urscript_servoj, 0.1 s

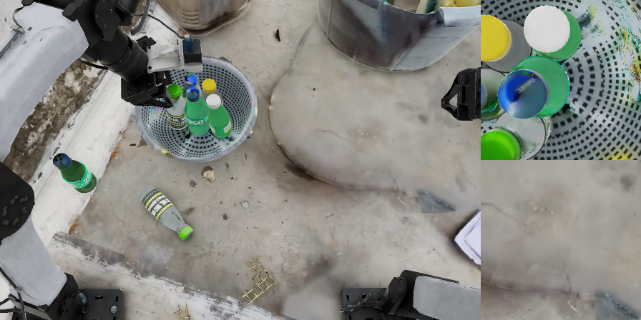R joints -13 78 97 -84 -6 -11, 275 -354 305, 44 0 -90, -1 -100 -1, 61. L joints -19 109 106 -73 19 63, 371 124 194, 10 -38 -92, -99 -11 -7, 47. Camera -19 -6 742, 41 -1 -91, -1 -100 1
servoj([-0.2259, 1.3545, 1.6919, -1.4711, -0.0995, -0.1922]) # right
rq_move(89) # right
servoj([-0.3248, 1.9100, 1.8503, -1.2741, 0.3368, 1.1023]) # left
rq_move(128) # left

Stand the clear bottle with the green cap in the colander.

rq_move(91) # right
servoj([-0.4034, 1.8232, 1.7488, -1.2993, 0.2064, 1.1588]) # left
rq_move(125) # left
